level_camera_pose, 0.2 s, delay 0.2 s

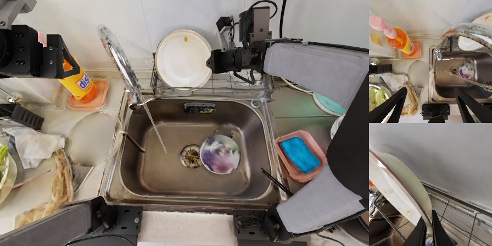R 84 407 426, -47 66 59, 87 25 42, 10. L -264 230 232, 3 88 47, 100 -2 -2, 92. Camera 750, -1 90 44, 100 1 0
R521602357453566559587525542010 L434558308503588547600498498092

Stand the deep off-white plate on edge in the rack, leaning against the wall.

R522607357456569557589524540000
